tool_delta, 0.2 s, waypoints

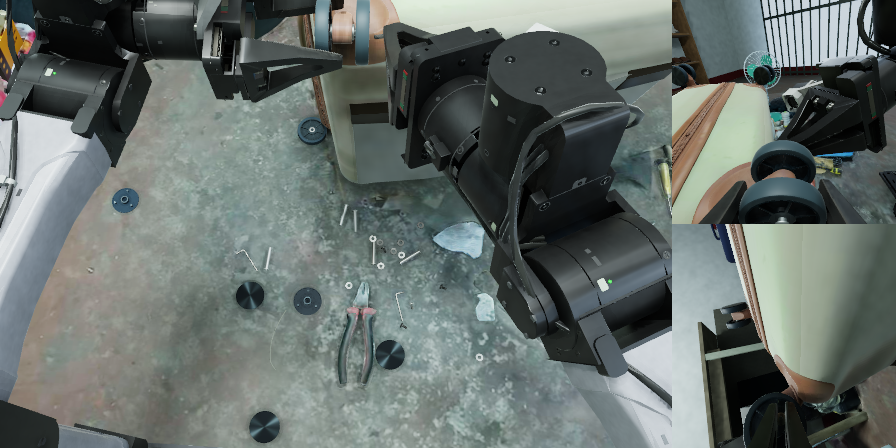R 50 394 299, -38 28 88, 3 96 -29, 8. L -8 389 306, 100 2 -3, -3 11 -99, 52. Camera 913, 0 94 34, 100 0 0

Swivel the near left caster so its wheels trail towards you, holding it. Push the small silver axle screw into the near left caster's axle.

R503496498502501500493 L500503503497500500493
